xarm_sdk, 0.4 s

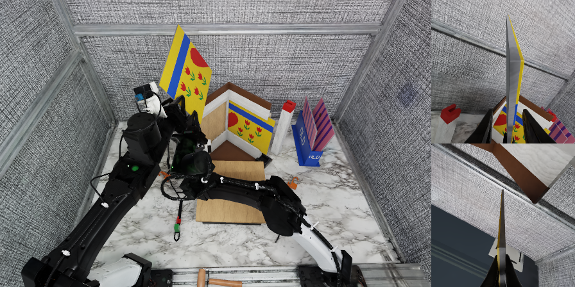R 390 126 375, 94 -18 29, 29 87 -40, 6. L 372 168 447, 96 -26 8, -27 -87 41, 35. Camera -151 66 873, 65 -1 -76, -2 -100 0
right.set_servo_cartesian([390.0, 125.9, 375.0, -54.4, 60.2, -68.9])
right.set_gripper_position(53)
left.set_servo_cartesian([372.3, 168.5, 447.4, 79.3, -65.1, 84.5])
left.set_gripper_position(310)

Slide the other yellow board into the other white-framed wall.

right.set_servo_cartesian([390.0, 125.6, 374.6, -54.7, 60.3, -69.2])
right.set_gripper_position(0)
left.set_servo_cartesian([373.3, 167.4, 452.8, 76.7, -65.2, 86.4])
left.set_gripper_position(207)
